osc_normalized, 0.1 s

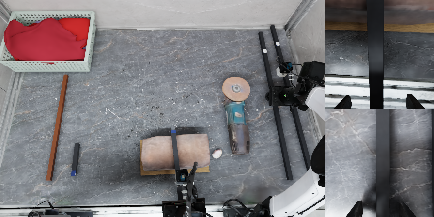R 419 -442 16, 41 1 -91, -2 -100 -1, 44. L 52 -67 91, 33 3 -94, 7 -100 0, 65. Camera 71 -14 781, 37 -1 -93, -2 -100 0

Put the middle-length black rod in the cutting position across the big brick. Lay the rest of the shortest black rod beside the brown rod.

[0.000, 0.000, 0.009, -0.004, -0.003, 0.001, 0.15, 0.000, 0.000, 0.000, 0.000, 0.000, 0.000, -0.30]
